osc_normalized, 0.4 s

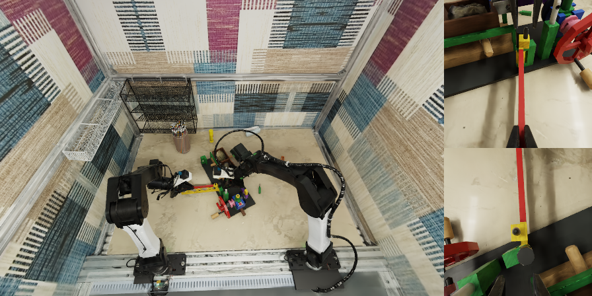R 309 33 88, -6 57 -82, 100 4 -4, 26. L 301 198 81, 7 -85 -51, -100 -8 0, 5. Camera -111 61 889, 62 -2 -78, -3 -100 0

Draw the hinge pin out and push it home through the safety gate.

[0.001, 0.004, 0.010, -0.002, -0.005, 0.000, 0.41, 0.000, 0.000, 0.000, 0.000, 0.000, 0.000, 1.00]
